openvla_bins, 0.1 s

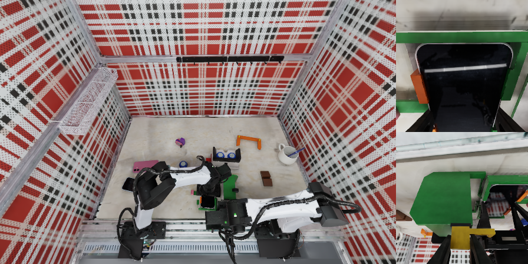R 133 326 720, 4 16 99, -100 -6 5, 20. L 53 322 843, 1 64 77, 100 6 -6, 71. Camera 885, 0 -63 -77

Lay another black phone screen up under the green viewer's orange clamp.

129 128 128 128 129 127 17 128 128 128 129 128 128 217
